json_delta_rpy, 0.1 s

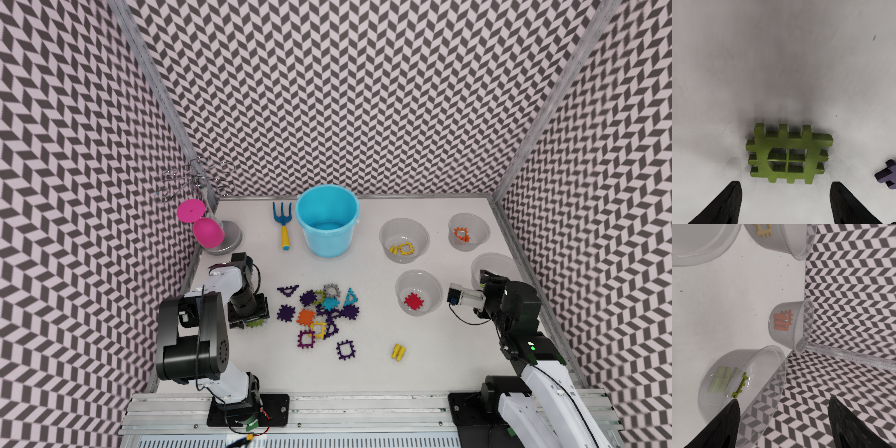R 276 -318 156, 87 -7 -48, 48 -3 88, 63. L 223 330 23, -11 -2 -99, 29 -96 -2, 63. Camera -103 74 892, 63 1 -78, 0 -100 -1

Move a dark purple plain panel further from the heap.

{"right": {"grip": 0.69}, "left": {"position": {"x": 6.2, "y": -16.1, "z": 11.4}, "rotation": {"roll": 1.2, "pitch": -1.3, "yaw": 7.9}, "grip": 0.78}}
